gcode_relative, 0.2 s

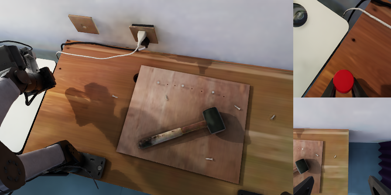R 274 -349 306, 48 1 -88, 2 -100 -1, 92. L 247 478 65, 38 22 -90, 56 -83 4, 26. Camera 50 -1 709, 29 17 -94, 22 -97 -11

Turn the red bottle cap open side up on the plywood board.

T2 G91 G1 X2.2 Y-20.9 Z0.2 A-5.0 B6.0 C1.4 S18.7
